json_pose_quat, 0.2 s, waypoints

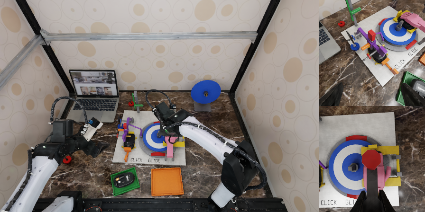R 312 -111 162, 43 -2 -90, -10 -100 -2, 23. L 253 216 185, 54 -49 -68, -67 -74 0, 93. Camera -135 -54 879, 65 0 -76, -1 -100 0
{"right": {"position": [0.312, -0.111, 0.162], "rotation": [0.001, 0.974, -0.050, 0.221], "gripper": 0.023}, "left": {"position": [0.253, 0.216, 0.185], "rotation": [0.144, 0.855, -0.331, 0.373], "gripper": 0.093}}

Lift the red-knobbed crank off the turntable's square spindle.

{"right": {"position": [0.246, -0.174, 0.146], "rotation": [0.004, 0.994, -0.031, 0.100], "gripper": 0.000}}
